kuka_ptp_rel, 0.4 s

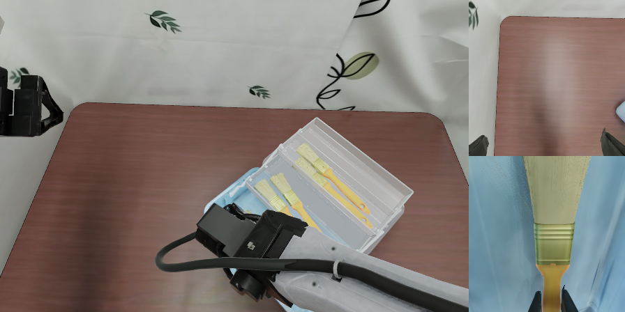R joints 56 89 48 -54 22 11, 173 -82 33, 26 -26 -93, 67 -64 37, 15. L joints 13 78 98 -84 6 11, 277 281 297, 46 1 -89, 3 -100 0, 92. Camera 74 3 573, 49 2 -87, 4 -100 0

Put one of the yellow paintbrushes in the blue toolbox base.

R: PTP_REL {A1 -1.11, A2 0.73, A3 -1.82, A4 3.35, A5 0.15, A6 -1.32}
R: GRIP(29.5)
